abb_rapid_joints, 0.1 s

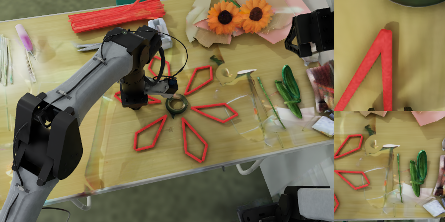R joints -13 78 99 -83 -5 -11, 280 -358 308, 47 -2 -88, 0 -100 1, 92. L joints -41 151 138 -77 0 55, 380 -19 13, 0 0 -100, -100 10 0, 27. Camera -4 1 703, 44 -13 -89, -23 -97 3
T_ROB_R: MoveAbsJ [-12.7,77.8,98.5,-83.3,-5.2,-11.5], vmax, fine, tool0;
T_ROB_R: g_MoveTo 92.1;
T_ROB_L: MoveAbsJ [-41.1,150.7,138.3,-77.4,-0.3,54.6], vmax, fine, tool0;
T_ROB_L: g_MoveTo 27.2;

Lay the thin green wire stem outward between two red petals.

T_ROB_R: g_MoveTo 92.2;
T_ROB_L: MoveAbsJ [-41.0,143.6,136.0,-76.5,-0.2,54.7], vmax, fine, tool0;
T_ROB_L: g_MoveTo 27.9;
